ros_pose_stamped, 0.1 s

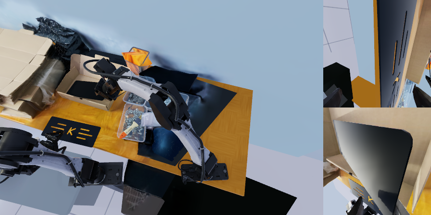R 351 233 91, 14 58 -80, -26 -76 -59, 36. L 163 420 -5, 79 -30 -53, 50 -17 85, 92. Camera -132 -41 827, 49 -2 -87, -3 -100 0
right_pose: {position: {x: 0.3510, y: 0.2326, z: 0.0905}, orientation: {x: -0.938, y: 0.146, z: -0.028, w: 0.312}}
right_gripper: {position: 0.0358}
left_pose: {position: {x: 0.1626, y: 0.4200, z: -0.0053}, orientation: {x: 0.716, y: 0.503, z: 0.272, w: 0.400}}
left_gripper: {position: 0.0918}

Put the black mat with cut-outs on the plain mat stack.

right_pose: {position: {x: 0.3522, y: 0.2298, z: 0.0850}, orientation: {x: -0.960, y: 0.145, z: -0.033, w: 0.236}}
right_gripper: {position: 0.0356}
left_pose: {position: {x: 0.1625, y: 0.4200, z: -0.0054}, orientation: {x: 0.716, y: 0.504, z: 0.272, w: 0.400}}
